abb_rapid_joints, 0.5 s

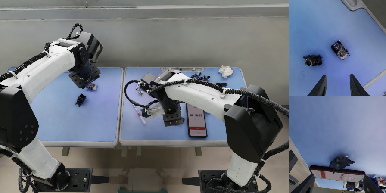R joints 45 113 82 -72 12 -49, 243 -118 50, -2 -30 -95, 100 8 -4, 77. L joints -15 108 85 -60 -13 -59, 376 247 91, 18 18 -97, 70 -71 0, 36. Camera 2 -1 703, 45 1 -89, 1 -100 0
T_ROB_R: MoveAbsJ [44.7,112.8,81.5,-71.9,11.8,-48.6], vmax, fine, tool0;
T_ROB_R: g_MoveTo 77.0;
T_ROB_L: MoveAbsJ [-15.0,107.9,84.9,-59.9,-12.6,-58.8], vmax, fine, tool0;
T_ROB_L: g_MoveTo 36.5;

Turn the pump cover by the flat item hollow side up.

T_ROB_R: MoveAbsJ [48.0,103.7,71.3,-60.6,19.2,-74.6], vmax, fine, tool0;
T_ROB_R: g_MoveTo 76.2;
T_ROB_L: g_MoveTo 37.1;
